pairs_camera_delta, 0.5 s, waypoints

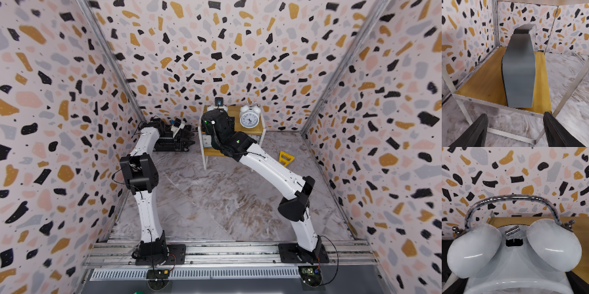R -14 -124 644, -5 -59 81, 100 -1 6, 81. L -151 -45 782, 97 1 25, 17 70 -69, 64. Camera 791, 2 -64 -77

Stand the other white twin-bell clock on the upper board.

R: position x=+4 y=+4 z=+7 rotation rx=-0.9 ry=+0.6 rz=-0.7 grip=-19 | L: position x=+0 y=+0 z=+0 rotation rx=+0.1 ry=+0.0 rz=+0.0 grip=+1
